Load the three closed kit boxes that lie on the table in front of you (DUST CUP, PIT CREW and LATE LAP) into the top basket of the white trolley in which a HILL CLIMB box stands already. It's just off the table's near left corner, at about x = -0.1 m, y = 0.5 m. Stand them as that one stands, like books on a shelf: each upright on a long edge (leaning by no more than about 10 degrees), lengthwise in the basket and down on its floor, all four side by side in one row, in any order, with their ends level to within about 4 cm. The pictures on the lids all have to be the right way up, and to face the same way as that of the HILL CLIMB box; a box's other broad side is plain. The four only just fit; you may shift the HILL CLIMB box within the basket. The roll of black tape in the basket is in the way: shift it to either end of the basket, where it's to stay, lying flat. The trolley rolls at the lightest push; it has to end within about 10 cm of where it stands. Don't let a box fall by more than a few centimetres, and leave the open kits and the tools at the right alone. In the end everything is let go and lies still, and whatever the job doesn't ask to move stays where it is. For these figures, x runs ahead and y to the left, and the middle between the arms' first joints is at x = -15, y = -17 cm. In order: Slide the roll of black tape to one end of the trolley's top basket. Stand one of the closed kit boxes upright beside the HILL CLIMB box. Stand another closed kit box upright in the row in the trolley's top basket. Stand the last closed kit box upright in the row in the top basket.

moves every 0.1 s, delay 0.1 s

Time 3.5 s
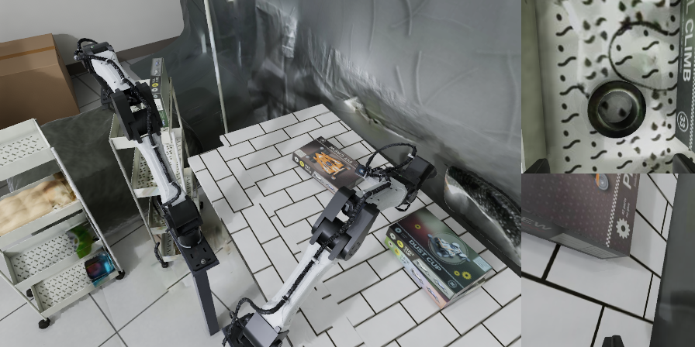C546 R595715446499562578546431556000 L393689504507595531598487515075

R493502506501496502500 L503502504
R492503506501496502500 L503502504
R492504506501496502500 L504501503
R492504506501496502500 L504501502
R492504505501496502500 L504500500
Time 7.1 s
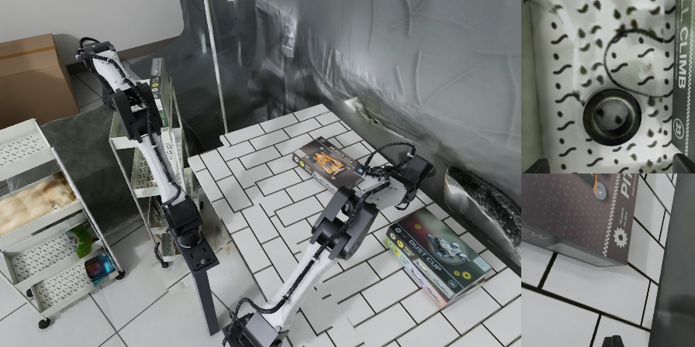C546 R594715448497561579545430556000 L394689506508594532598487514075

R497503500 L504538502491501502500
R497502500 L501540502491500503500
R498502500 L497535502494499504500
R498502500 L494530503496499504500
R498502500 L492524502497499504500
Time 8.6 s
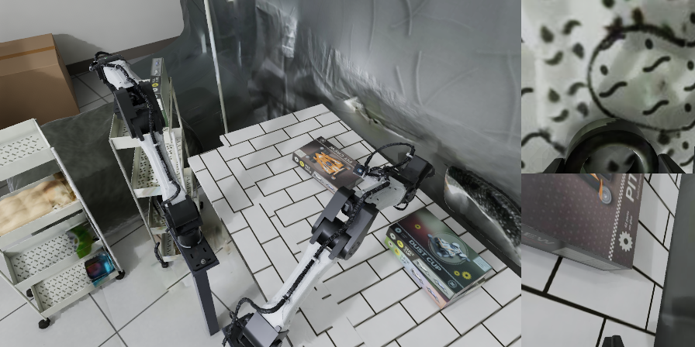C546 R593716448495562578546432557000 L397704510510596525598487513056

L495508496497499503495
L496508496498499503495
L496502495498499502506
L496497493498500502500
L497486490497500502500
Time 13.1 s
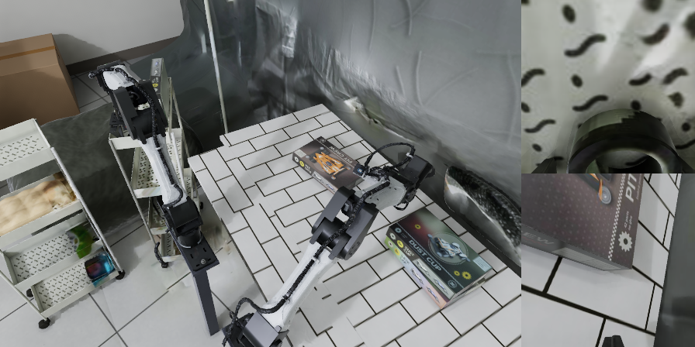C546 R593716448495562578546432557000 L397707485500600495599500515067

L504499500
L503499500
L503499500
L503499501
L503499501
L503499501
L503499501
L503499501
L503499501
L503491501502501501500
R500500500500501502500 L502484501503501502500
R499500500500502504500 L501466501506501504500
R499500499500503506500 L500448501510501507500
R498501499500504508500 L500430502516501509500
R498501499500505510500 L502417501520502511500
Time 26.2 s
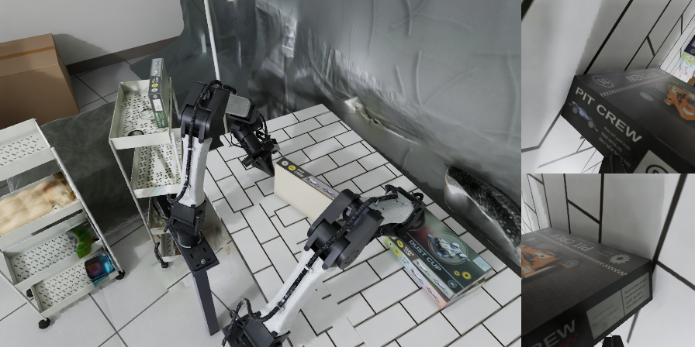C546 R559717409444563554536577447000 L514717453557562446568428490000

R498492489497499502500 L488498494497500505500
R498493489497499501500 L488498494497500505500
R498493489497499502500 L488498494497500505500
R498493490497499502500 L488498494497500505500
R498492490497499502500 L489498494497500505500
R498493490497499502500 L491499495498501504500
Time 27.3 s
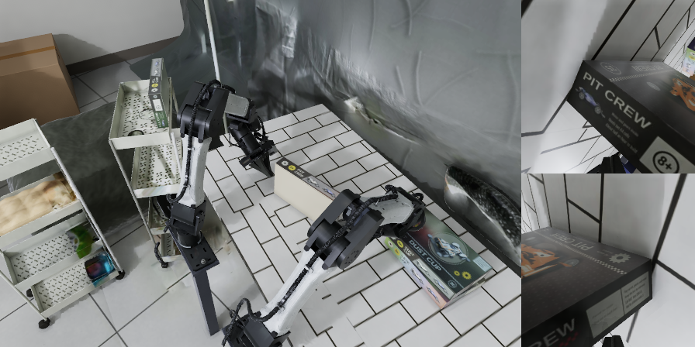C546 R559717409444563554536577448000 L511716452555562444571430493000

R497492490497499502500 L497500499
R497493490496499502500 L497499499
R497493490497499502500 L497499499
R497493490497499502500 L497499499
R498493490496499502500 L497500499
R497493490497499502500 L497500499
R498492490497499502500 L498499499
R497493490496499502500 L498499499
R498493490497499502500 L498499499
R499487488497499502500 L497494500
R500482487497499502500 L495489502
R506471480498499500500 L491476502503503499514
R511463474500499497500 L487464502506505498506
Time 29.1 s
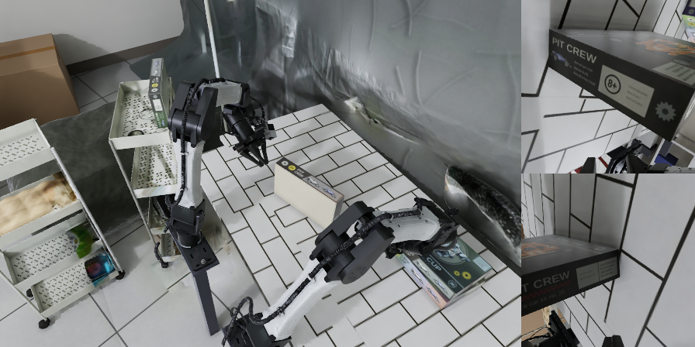C546 R575708394459563565545577454000 L505701451552568448557427463022

R569471451521498453500 L495469482544547477513
R571473454517497452500 L503475486544552478518
R573471455514498451500 L509478492544554479512
R576470455510498452500 L517481501544556481520
R579471455508498453500 L522483505543556482515
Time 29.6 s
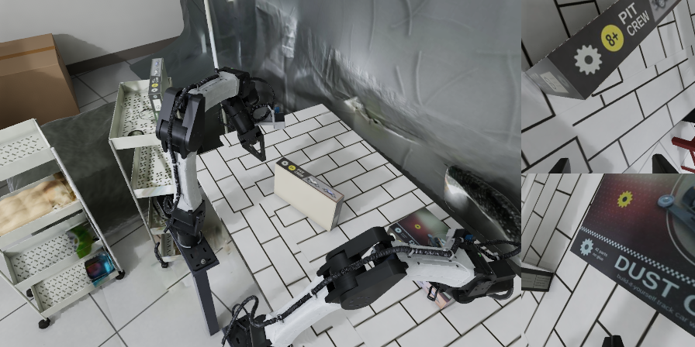C546 R602703373494561579576554464000 L505690446545579458501452412053

R580477453504498456500 L529489510539556485518
R577483451502499460500 L534497514534554488510
R565489456500499466500 L532512513525543494507
R554490462499499471500 L527523507517532498500
R534496476499498479500 L519527502511519499500
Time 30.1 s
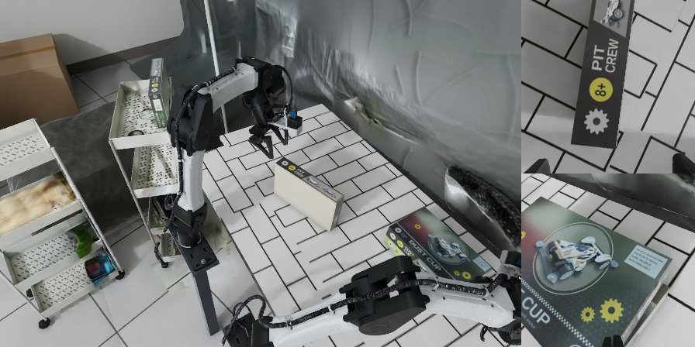C546 R632700354523553581592516464000 L516687448534588466440493420075

R521500486499498485500 L518525501508511498500
R509501493499498490500 L513521501506505498500
R506500495499498492500 L511519501504503499500
R503499496500499494500 L509513502504502499500
R500500496500499496500 L508509502503501498500
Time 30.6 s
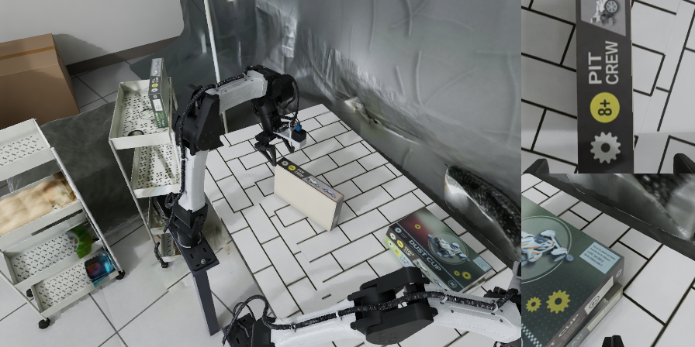C546 R639702350529551581593504464000 L519693448531589467431497427076

R499500496 L507508501503501499500
R500496496 L506508500
R500495496 L506507500
R499495497 L506507500
R499495497 L505507499
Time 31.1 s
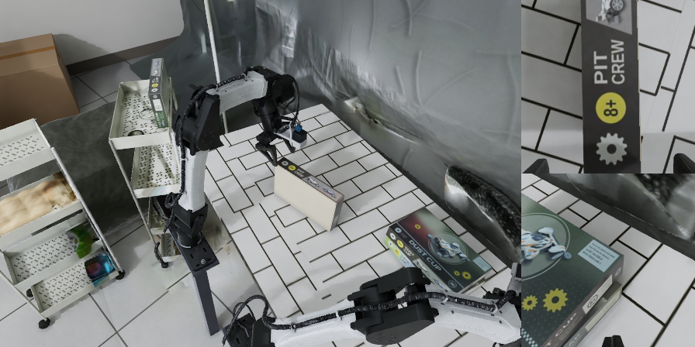C546 R639703350530550581593503464000 L520694448531590468431499428076

R499495497 L505506499
R499495496 L505506499
R499495496 L506506499
R499495496 L506506499
R499495496 L505506499
R499495496 L505506500
R499496498 L505506500
R499496498 L505506500
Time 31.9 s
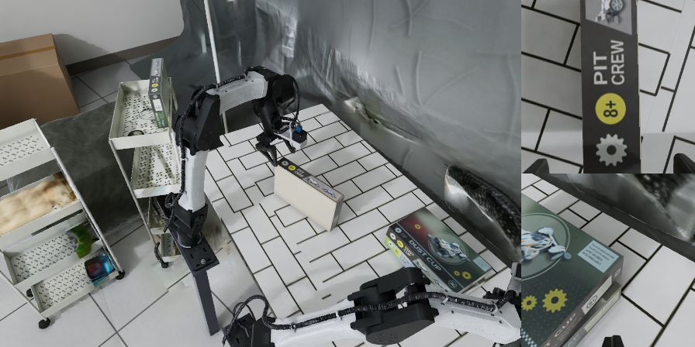C546 R639703350530550581594502465000 L520694448531590468431499428076

R499496497 L506511497
R499496497 L507515495
R499496498 L509521492
R499496497 L511521492
R499496497 L511518494503499498500
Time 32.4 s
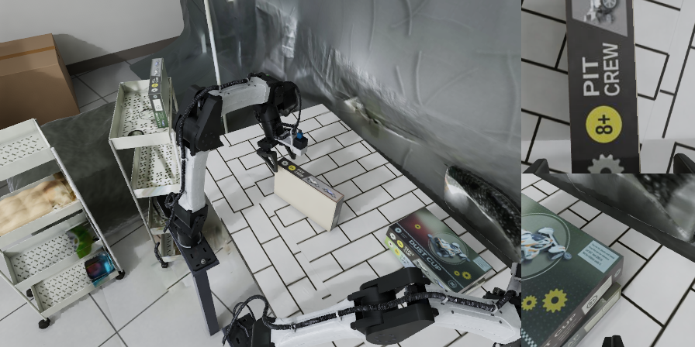C546 R639703350530550581594502465000 L521699446529590467429497429076

R499496497 L511513497503499497500
R499496497 L510505501504498497494
R499496498 L508501501504498497494
R499496498 L506499501503498498488
R499496498 L504499500502499498488
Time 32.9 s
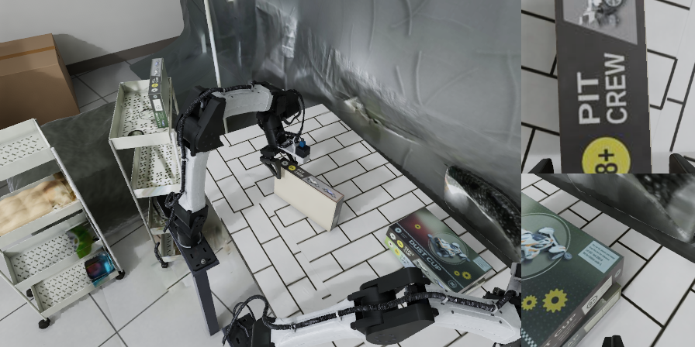C546 R639703350530550581594501465000 L523704444530590467429497429068

R499496497 L503498500502499498488
R499496497 L503498500502499498488
R499496498 L503498500502499498488
R499496498 L503498500502499498488
R499497498 L503498500502499498488
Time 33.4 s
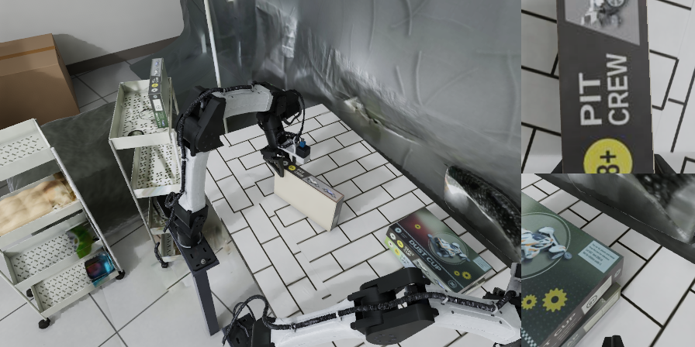C546 R639703350530550582594501465000 L523704444530590468430498429045

R499497498 L503497499502499498488
R499497498 L503497499502499499488
R499496498 L503497500502500499494
R499497498 L503497500502500499494
R499497498 L504491501502500498494
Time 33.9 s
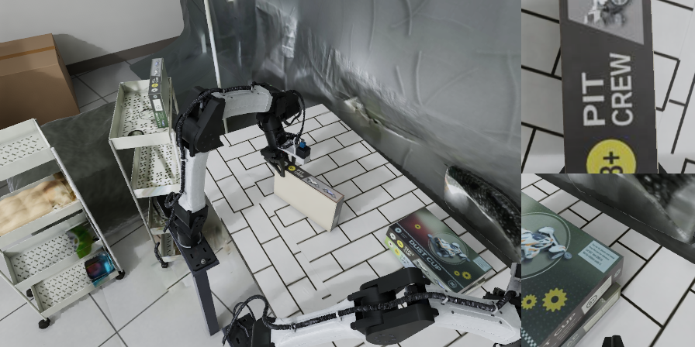C546 R639703350530550582594501465000 L523705444530590468430498428039

R499497498 L505486501502500497504
R499497499 L506471502502499496500
R499497499 L507457504502499494500
R499496499 L496444510501488492500
R499497499 L482440513499478491500
R499497499 L456439519496460491500
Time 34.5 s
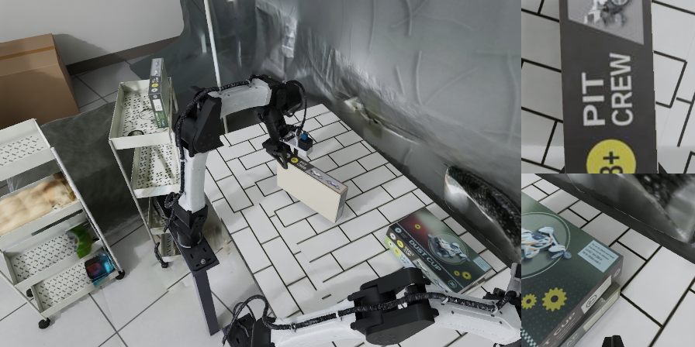C546 R639703350530550581594500465000 L524696447534590474433504426039

R499497499 L442439527494446490500
R499496499 L433441528492438488500
R499497499 L432445527491436487500
R499497499 L434445525492437486500
R499497499 L435445525494439484500
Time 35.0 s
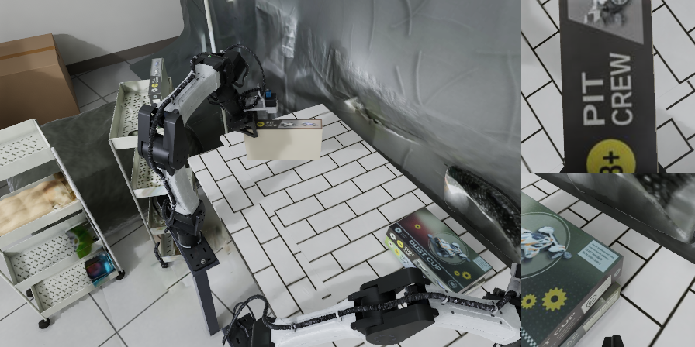C546 R639703350530550581594500465000 L497675461550586508500509400039

R499497499 L434440524498441484500
R499497499 L433433526504443484500
R499497499 L430430523509445485500
R499497499 L427431520511447486500
R499497499 L424435516512449488500
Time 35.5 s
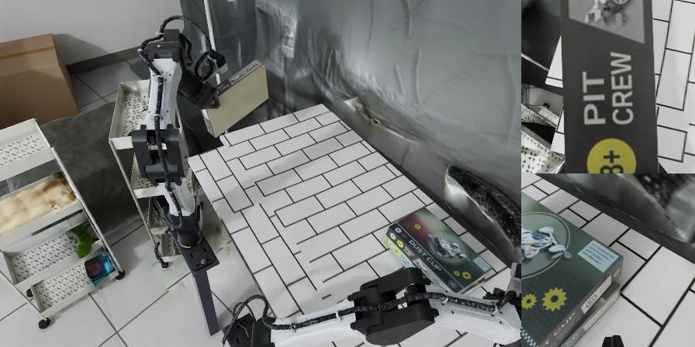C546 R639703350530550581594500465000 L469658470543580541567503426039

R499497499 L421437514513451491500
R499497499 L418443513513454493500
R499497499 L413449515513456495500
R499497500 L408464518509459497500
R498497500 L405473520507463498500
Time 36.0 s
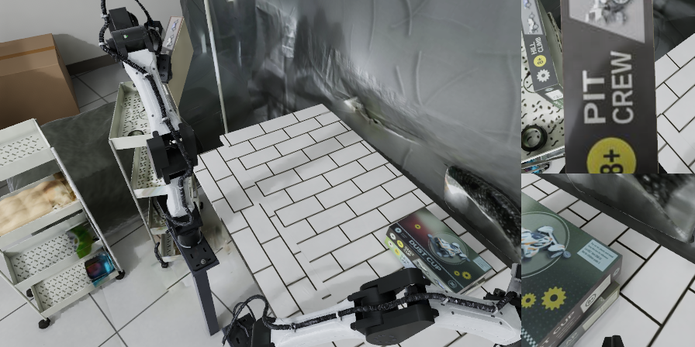C546 R639703349530550581594500465000 L437637474512570570599499484039

R498497500 L411492529502472499500
R498497500 L416507536498480500500
R499497500 L436527547494493501500
R499497500 L450539553491501501500
R499497500 L471536552493506502500
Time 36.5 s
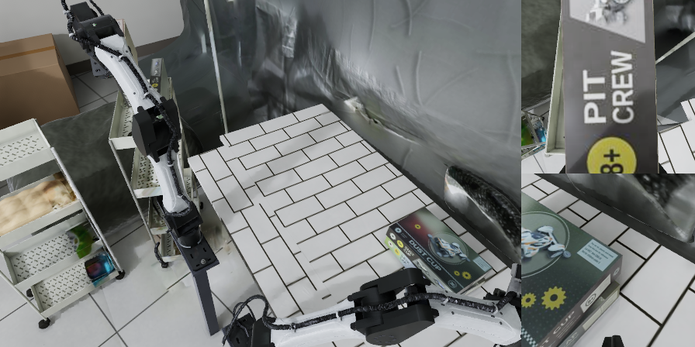C546 R639703349530550581594501465000 L404643486493577563598492520039

R499497500 L485527551496508504500
R499497500 L501512547500508506500
R499497500 L506501544503506507500
R499497500 L503495537505503506500
R499497500 L499495531505500505500
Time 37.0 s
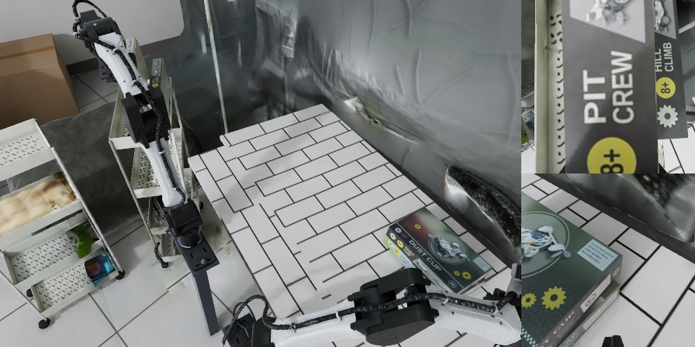C546 R639703349530550581594500465000 L402658501500584554599492512039

R499497500 L494494523505498504500
R499497500 L492493518505498504500
R499497500 L494495510503499503500
R499497500 L498498503500499501500
R500497500 L498498503
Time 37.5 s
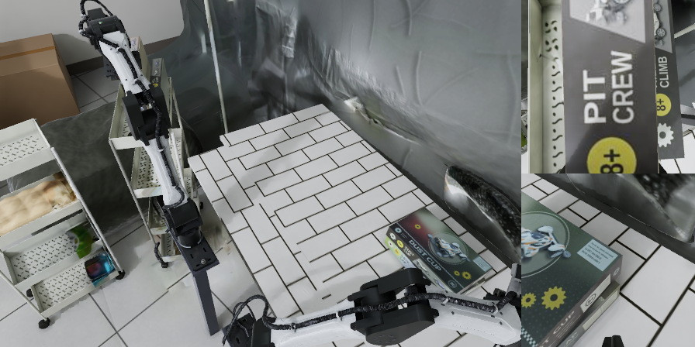C546 R639703349530550581594500465000 L404659504500585552599492513039

R499497500 L497496506
R499497500 L496494509503500502500
R499497500 L495493511504500503500
R499497500 L495494511504500503500
R499497500 L494494512505500503500
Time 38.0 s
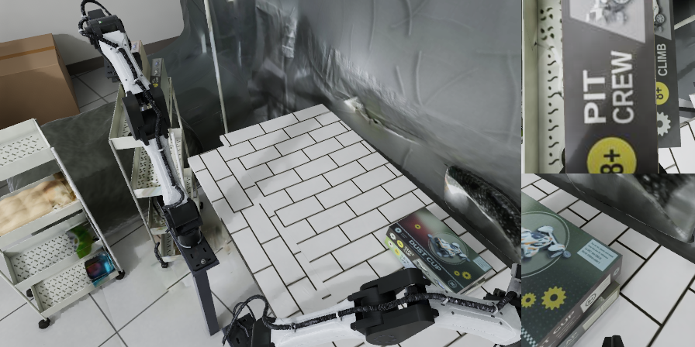C546 R639703349530550581594500465000 L404660503501587549599491514039

R499497500 L494494512505500503500
R499497500 L494494512505500503500
R500496500 L494494512505500503500
R500496500 L494494512505500503500
R500496500 L494494512505500503500
R500496500 L494494512505500503500
R500497500 L494494512505500503500
R500497500 L495494509504500503500
R500497500 L497495506503500502500
R500497500 L498497503
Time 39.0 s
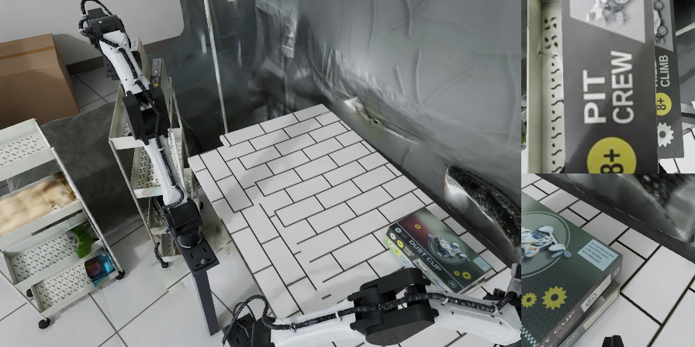C546 R639703349530550581594501465000 L403659505500586552599492514039

R500497500 L498498503
R500497500 L499498502
R500497500 L499498502
R500497500 L499498502
R500498500 L499499502
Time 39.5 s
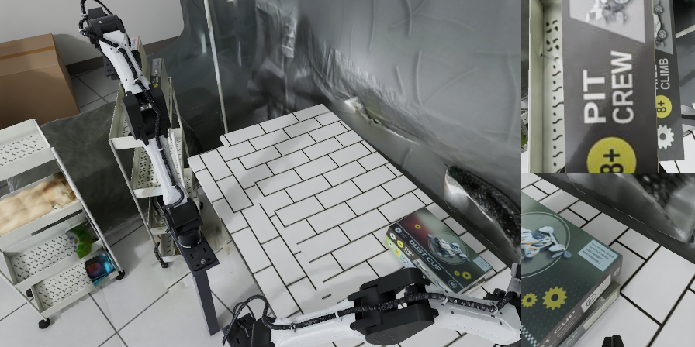C546 R639702349530550581594500465000 L403659505499585552599492514039

L499499501
L499499501
L499499501
hold
hold
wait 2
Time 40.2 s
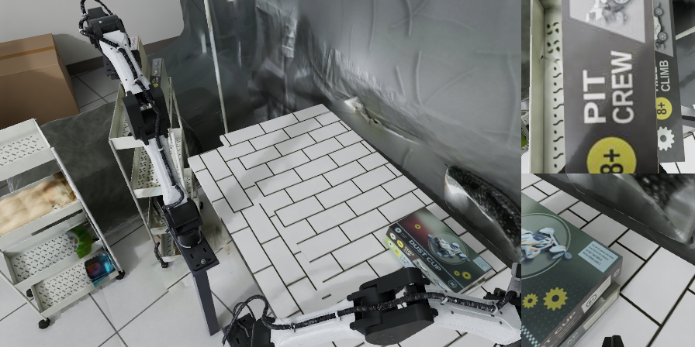C546 R639702349530550581594500465000 L403658506499585553599493514039

hold
hold
hold
hold
hold
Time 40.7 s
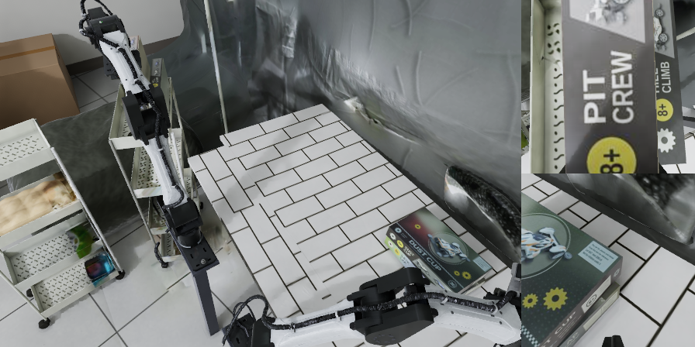C546 R639702349530550581594500465000 L403659506499585553599493514039

hold
L501498499
L500498499
L499501499499501501500
L498504499
L498508500498501501500
L498512500497501501500
L502510501
L506507502499501502500
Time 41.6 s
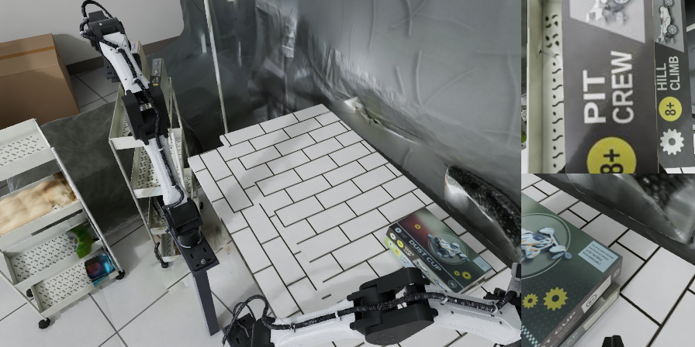C546 R639702349530550581594500465000 L403662506499586551599492514039

L509507502
L509504501501501502500
L505503500503500503500
L501504502504499503500
L500506502503499503500
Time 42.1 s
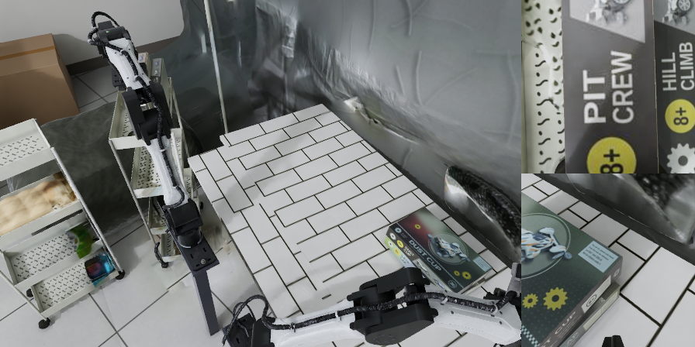C546 R639702349530550581594500465000 L405672507501589545599492513039

L500505503503499502500
L500503504503499502500
L500502503503499502500
L499499500503500502500
L498498498502500501500
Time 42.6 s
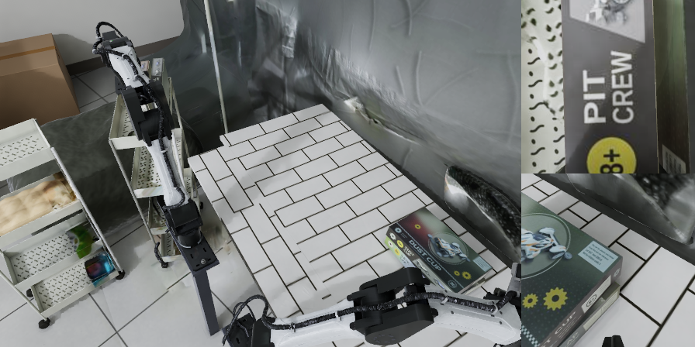C546 R639702349530550581594500465000 L405679508500590544599493513039

L498498496
L497500496
L497500496500500500514
L498500497500500500511
L499500496499500500507
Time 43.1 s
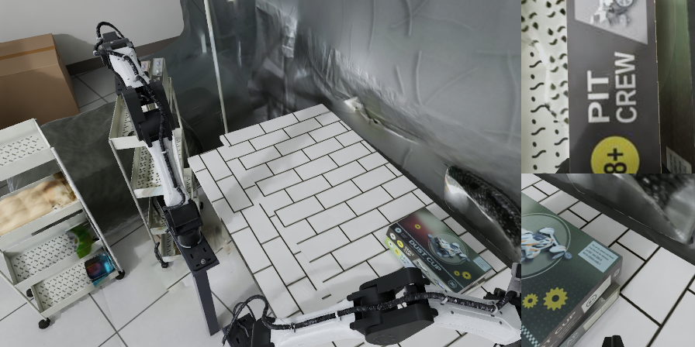C546 R639702349530550581594500465000 L405679508499589546599494513046

L500501494
L501502493
L501502492497500499500
L501502492497500499500
L500502491497500499500
L500502491497500498500
L500502492497500498500
L501502492497500499500
L502502492497500498500
L501502492497500498500
L501502492497500499500
L501502492497500498500
L501502492497500498500
L501502492497500498500
L502502492497500499500
L502502492497500499500
L502497490497500498500
L502491488497500498500
L503477481
L504464474498500499500
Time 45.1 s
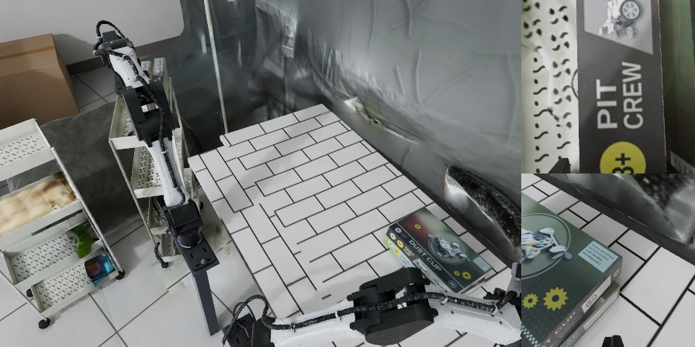C546 R639702349530550581594500465000 L404679509499588547599494513050

L506455462499501499500
R500500499 L509454450499501499500
L525460444499503496500
L540466444500505494500
L564486451499509489500
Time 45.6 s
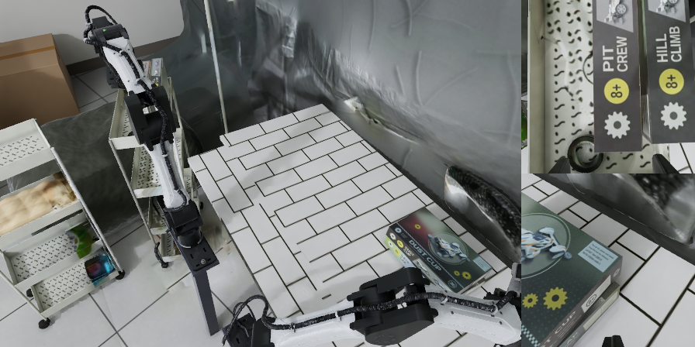C546 R639702349530550581594500465000 L406661498496586551599497514050

R500500499 L581508457497512484500
L592522465495514481500
L596523471495515479500
R500500499 L593519475497513480494
L590516476497512480494
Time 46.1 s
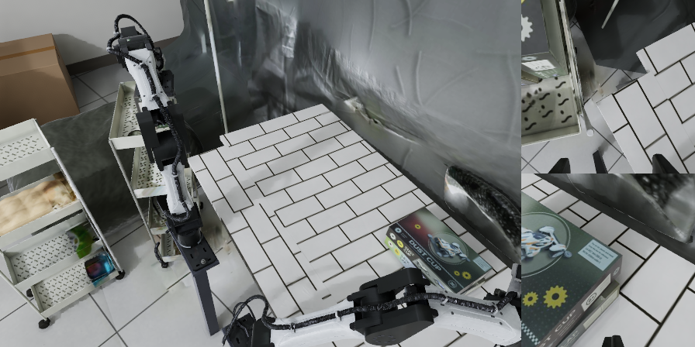C546 R639702349530550581594500465000 L436664483516586548598483497049

R501500499 L590515475496512481489
R501500499 L588515474495511481492
R501499499 L587516473493511481491
R501499499 L586517473491511481495
L585516473490510482492
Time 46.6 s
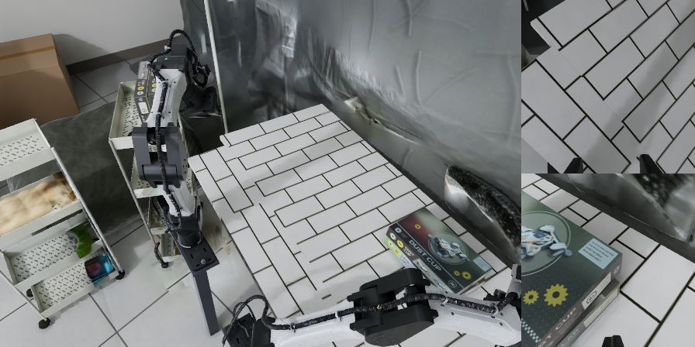C546 R639702348530550581594500465000 L469670473539584538592466479035

L586517473488510483495
R501499499 L585516472487510484492
L584515473487509484495
L584517473485509486493
R501500499 L585521474483509488495
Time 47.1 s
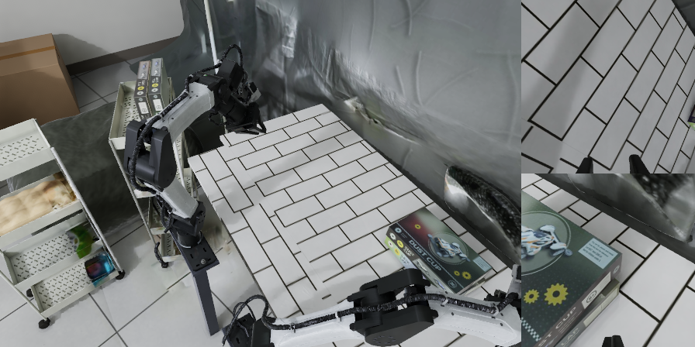C546 R639702348530550581594500465000 L507678459561577517577446465022

L586522473482509489492
L586522472482510490495
R501501499 L585521470481510491494
R501501499 L586519470481510492500
R501502499 L588512472482510492500
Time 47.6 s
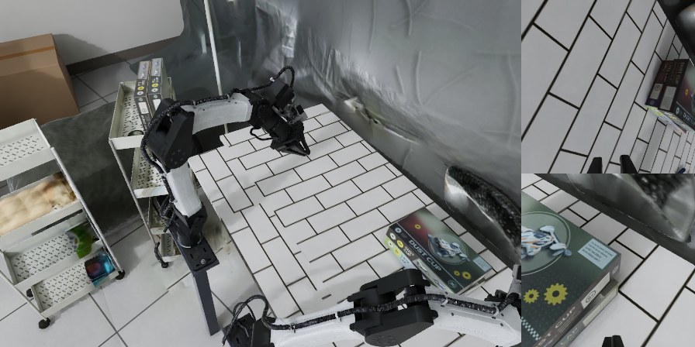C546 R639701348530549581594500465000 L540689446568572490566433466010

R500503499 L591506472482511491500
R500504499 L591506472482512492500
R500504499 L589511470481512495500
R500504499 L586514469480513497495
R500504499 L584516468479513499495
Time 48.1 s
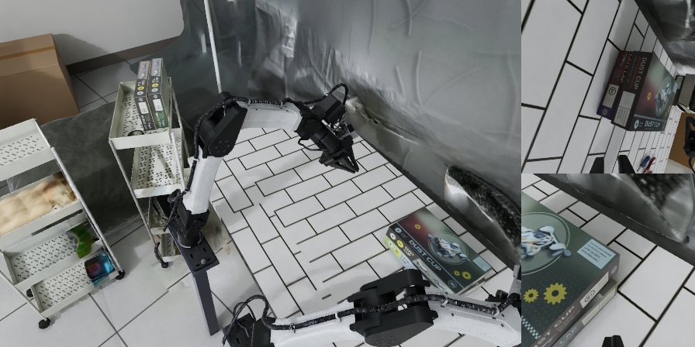C546 R639701347531549581594499465000 L576695436570563466556422470006

R500506501 L575518467479513501500
R499509503500500502500 L564523465480513504500
R498517508500499504500 L539531464482512509500
R497526513500498506500 L520538465484510512500
R495534516500497508500 L501542468487508515500
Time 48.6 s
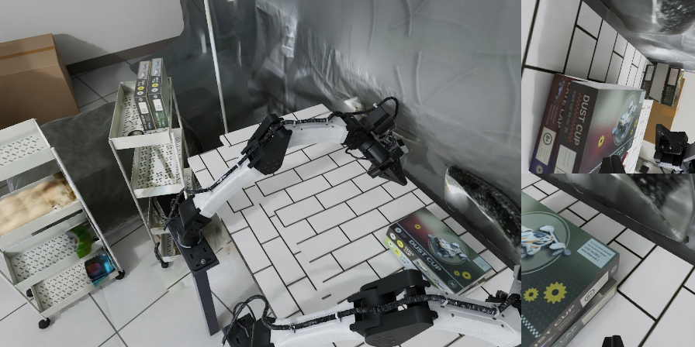C546 R639701347531549581594499465000 L608699426567552447546415475000

R494542519500497510500 L495542472489506514500
R494546521500496511500 L492538477491505513500
R494547519500496511500 L493534481492504511500
R495541515500497509500 L493530485493504510500
R496532510500498507500 L494527487494503509500
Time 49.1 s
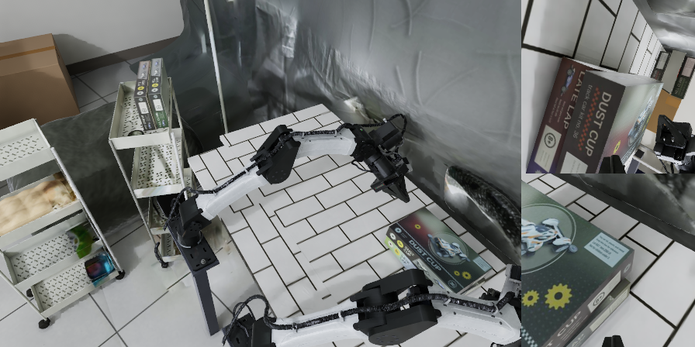C546 R638707351526550582595504468000 L609708419560554441552417478000

R497524508500499505500 L494521490495503507500
R497522508500499505500 L493518491495503507500
R497522508500499505500 L493517491495503506500
R497522508500499505500 L494517492495502506500
R497522508500499505500 L494517492495502506500
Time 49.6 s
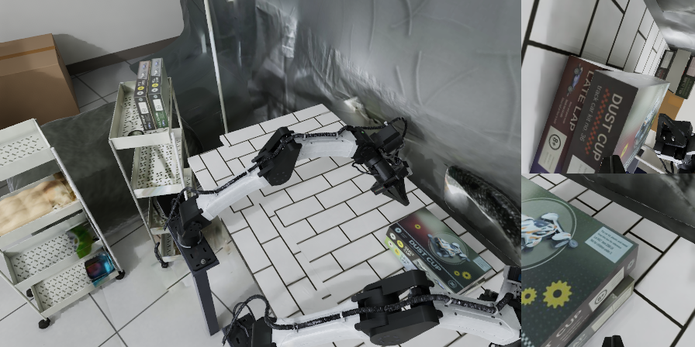C546 R638709352525551583595505468000 L609710418559554440553418478000

R497522508500499505500 L494518492495502506500
R497522508500499505500 L494518492495503506500
R497523508500499505500 L494518492495503506500
R497522507500499505500 L494517492495503506500
R497517504500500504500 L493517492495503506500
R498512501 L493517492495502506500
R499509500 L493518492495502506500
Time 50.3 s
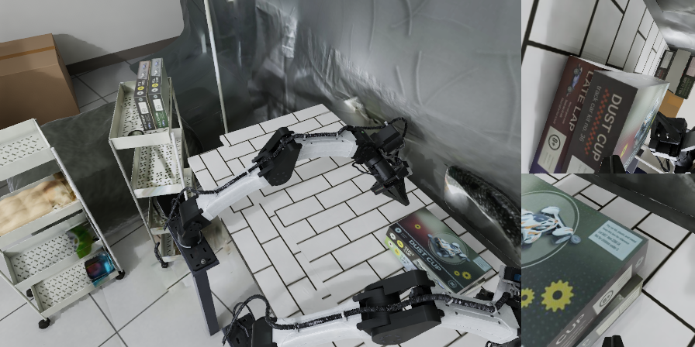C546 R637712354522551583595508470000 L609710418559554440553418478000

R499509500 L493518492495503506500
R499509500 L493518492495503506500
R499509500 L494517492495503506500
R499509500 L494517492495502506500
R499509500 L494517492495502506500
R499508500 L493517492495502506500
R500506500 L494517492495503506500
R501504500 L493517492495503506500
R502503500 L493517492495502506500
